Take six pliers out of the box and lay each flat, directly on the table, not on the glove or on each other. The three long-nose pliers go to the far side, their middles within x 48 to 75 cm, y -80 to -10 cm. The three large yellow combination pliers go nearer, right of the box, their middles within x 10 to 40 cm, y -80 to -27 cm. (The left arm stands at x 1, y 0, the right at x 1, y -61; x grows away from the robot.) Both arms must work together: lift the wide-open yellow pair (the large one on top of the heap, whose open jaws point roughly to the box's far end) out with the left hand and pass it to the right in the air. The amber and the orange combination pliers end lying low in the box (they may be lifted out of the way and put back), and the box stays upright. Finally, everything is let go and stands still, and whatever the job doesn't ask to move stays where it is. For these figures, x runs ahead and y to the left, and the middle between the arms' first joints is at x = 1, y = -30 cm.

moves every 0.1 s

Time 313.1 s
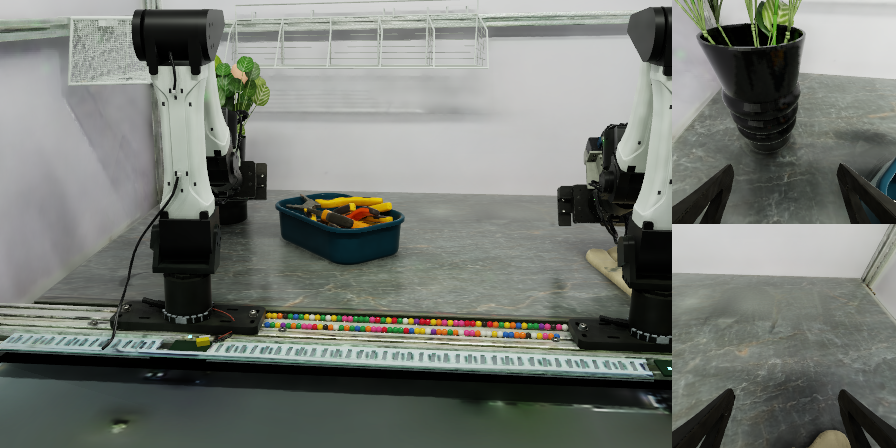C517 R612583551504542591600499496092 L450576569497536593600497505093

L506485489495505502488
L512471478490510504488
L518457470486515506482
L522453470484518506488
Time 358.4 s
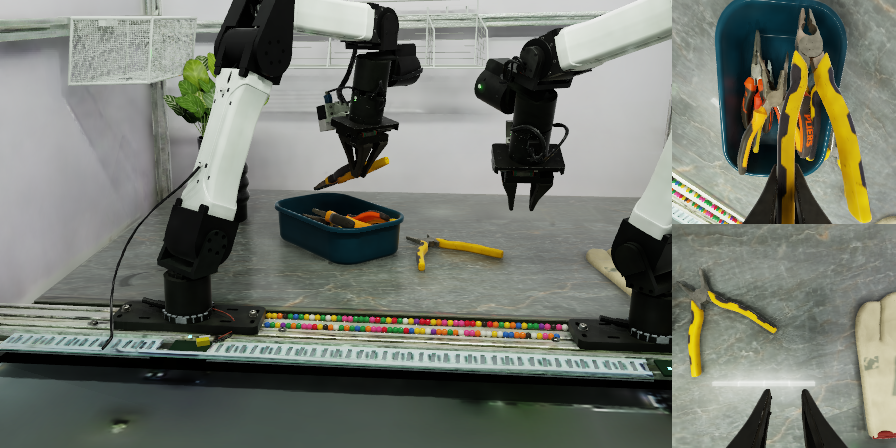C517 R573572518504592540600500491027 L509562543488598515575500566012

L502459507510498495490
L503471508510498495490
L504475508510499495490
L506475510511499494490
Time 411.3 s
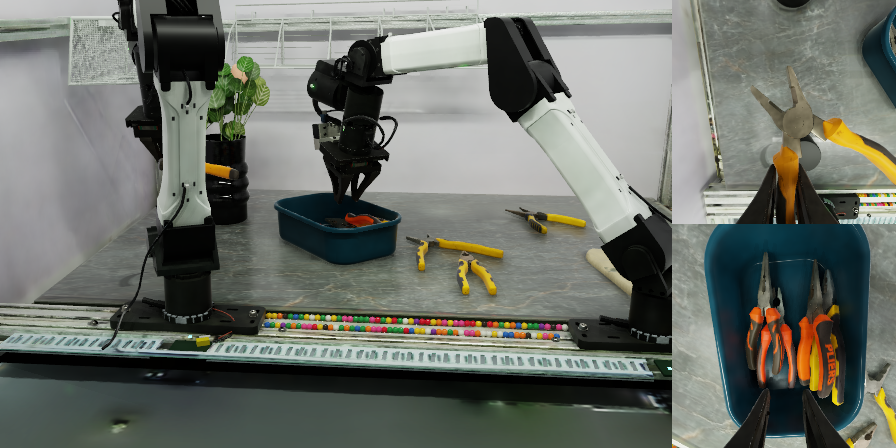C517 R503574540483595527586501551029 L431558528501597524600501491018

R495495497
R496496497
R497498498
R499499499
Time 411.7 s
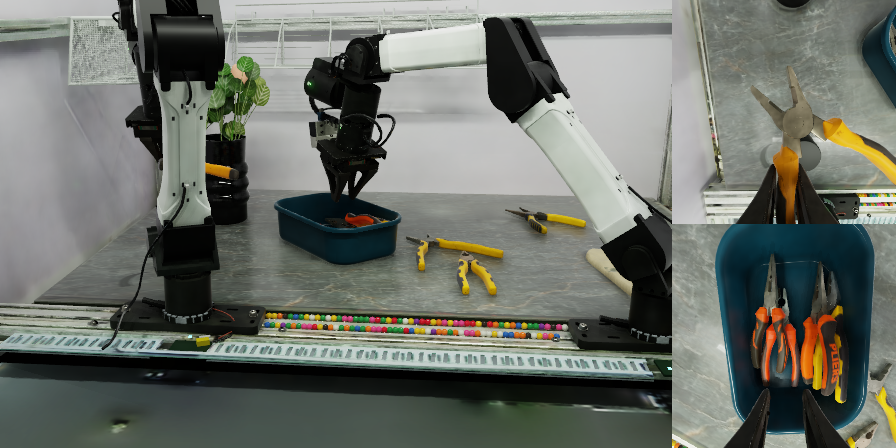C517 R502573539482595527585501552029 L431558528501597524600501491018

hold
hold
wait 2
R498514500501504500496
R497529499501508500500
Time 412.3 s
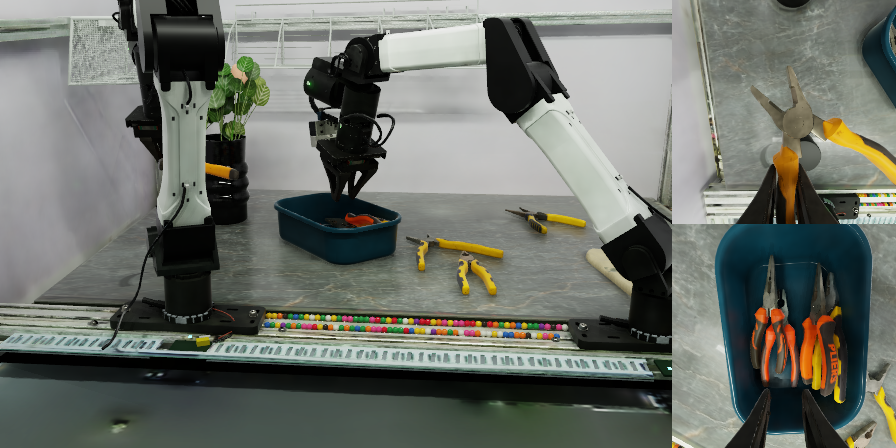C517 R502574539483595528586500552027 L431558528501597524600501491018

R497528498501508500500
R496530499501508501500
R494525503502509503500
R495519504502507503500
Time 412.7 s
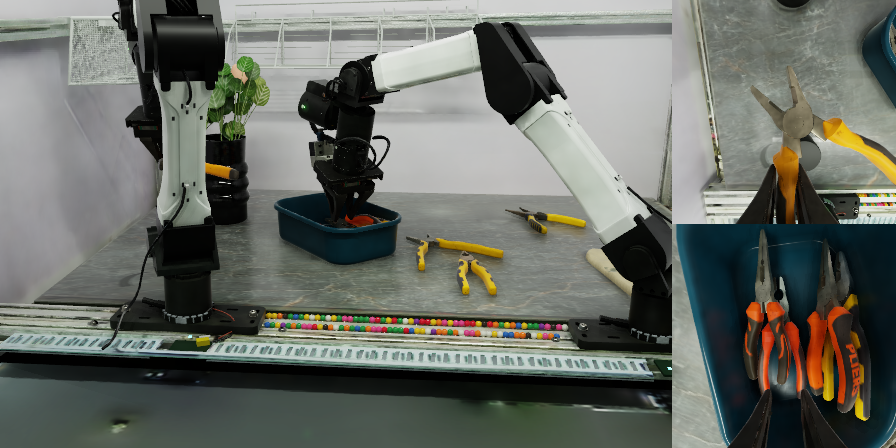C517 R502583538486595529589499546026 L431558528501597524600501491018

R497518504501505502500
R497516503501504502500
R498518503501503501500
R499520503
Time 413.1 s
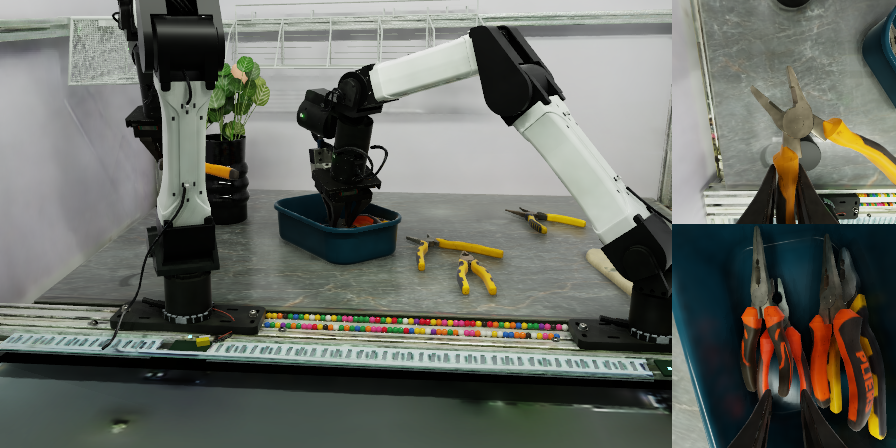C517 R501586539486594530590500544026 L431558528501597524600501491018

R499521502
R499520502
R500517502
R500515502
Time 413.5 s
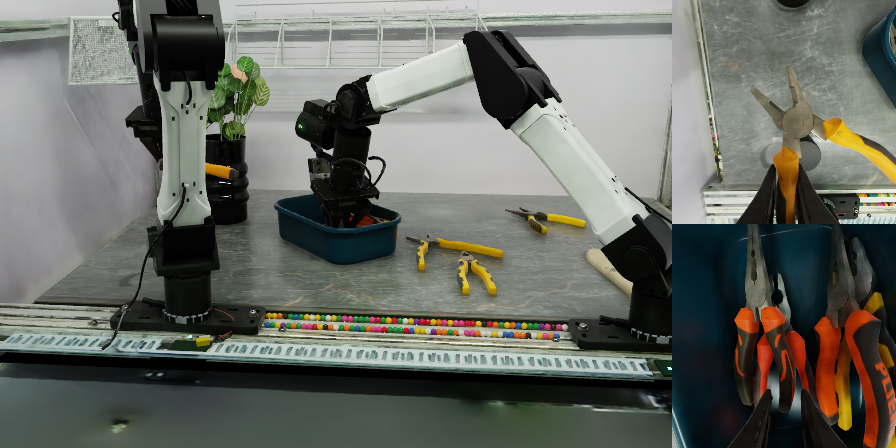C517 R500590540486594530590499544026 L431558528501597524600501491018

R500515502
R501516502
R501515502
R502512501
